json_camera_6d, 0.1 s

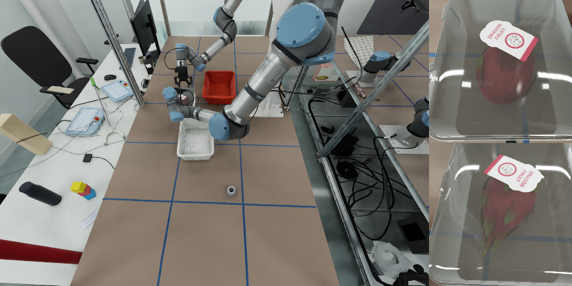R -247 -440 1481, 1 89 46, -100 -1 3, 70. L -247 -235 1331, 2 15 99, 100 1 -2, 1. Camera 1022, -2 -58 -81
{"right": {"position": [-0.247, -0.440, 1.481], "rotation": [-0.030, 0.459, -0.888, -1.000, -0.007, 0.030], "gripper": 0.070}, "left": {"position": [-0.247, -0.235, 1.331], "rotation": [0.010, -0.989, 0.149, 1.000, 0.006, -0.024], "gripper": 0.001}}

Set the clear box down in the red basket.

{"right": {"position": [-0.246, -0.437, 1.479], "rotation": [-0.018, 0.462, -0.887, -1.000, -0.001, 0.020], "gripper": 0.070}, "left": {"position": [-0.247, -0.239, 1.332], "rotation": [0.010, -0.989, 0.149, 1.000, 0.007, -0.024], "gripper": 0.000}}
